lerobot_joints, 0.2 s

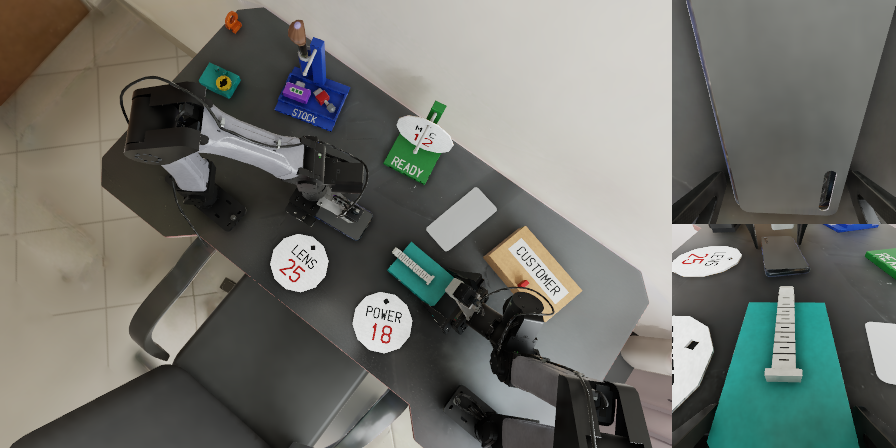R joints 31 99 13 42 -49 -37, 166 -148 17, 2 89 -45, 100 -2 1, 92. L joints -54 94 49 -44 1 28, 154 196 14, 1 -1 -100, -99 -14 -1, 91. Camera -6 7 952, 15 12 -98, 63 -78 0
{"right_j1.pos": 30.8, "right_j2.pos": 99.1, "right_j3.pos": 13.4, "right_j4.pos": 41.7, "right_j5.pos": -48.8, "right_j6.pos": -37.4, "right_grip.pos": 100, "left_j1.pos": -53.9, "left_j2.pos": 93.7, "left_j3.pos": 49.2, "left_j4.pos": -44.3, "left_j5.pos": 0.7, "left_j6.pos": 27.9, "left_grip.pos": 99}

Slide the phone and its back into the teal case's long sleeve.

{"right_j1.pos": 30.8, "right_j2.pos": 99.1, "right_j3.pos": 13.4, "right_j4.pos": 41.9, "right_j5.pos": -48.8, "right_j6.pos": -37.4, "right_grip.pos": 100, "left_j1.pos": -53.9, "left_j2.pos": 93.7, "left_j3.pos": 49.2, "left_j4.pos": -44.3, "left_j5.pos": 0.7, "left_j6.pos": 27.9, "left_grip.pos": 100}
